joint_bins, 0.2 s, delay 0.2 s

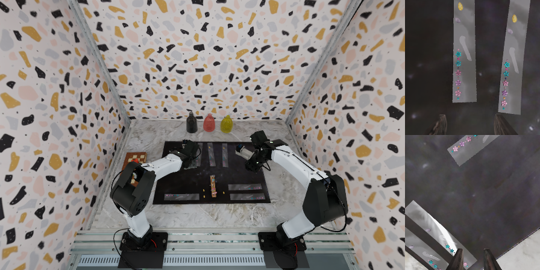R joints 17 92 71 -56 -6 -32, 314 -192 110, 19 16 -97, 76 -65 4, 22. L joints -30 102 62 -23 -15 -32, 373 131 63, 52 0 -85, 7 -100 5, 45. Camera -122 60 878, 65 -1 -76, 0 -100 1

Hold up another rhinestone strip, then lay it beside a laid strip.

129 147 157 108 123 163 39 128 129 129 126 128 128 127
